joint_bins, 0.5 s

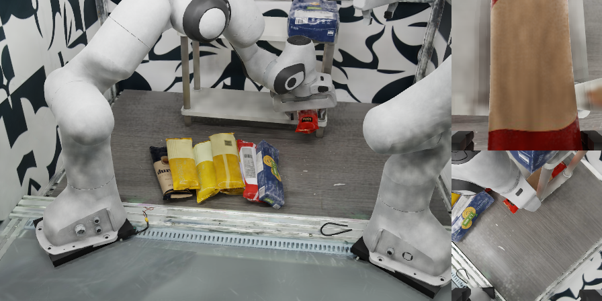R joints -27 -33 -15 -134 -7 102 13, 382 -320 454, -1 2 -100, 72 -69 -2, 78. L joints -3 45 6 -96 -3 156 -2, 491 -167 95, 21 -16 -97, -1 -99 16, 78. Camera -879 -59 826, 84 9 -54, 11 -99 0

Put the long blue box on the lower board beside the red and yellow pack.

128 128 128 128 128 128 128 255 95 95 149 96 146 107 96 255
